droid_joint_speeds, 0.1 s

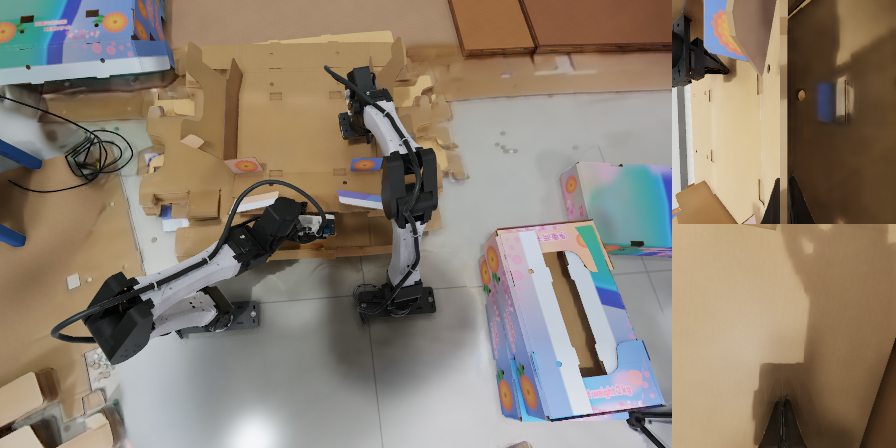R joints 8 117 97 -48 0 0, 477 -158 111, 37 7 -93, 15 -99 -2, 0. L joints -53 64 33 -7 -15 60, 237 -6 147, 67 -45 -59, -65 4 -76, 3. Camera -151 -29 1017, 36 -6 -93, -8 -100 3

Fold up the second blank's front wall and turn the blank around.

[0.00, 0.01, 0.01, 0.00, 0.00, 0.00, 1.00, 0.38, 0.30, 0.68, -0.67, 0.52, -0.03, 1.00]
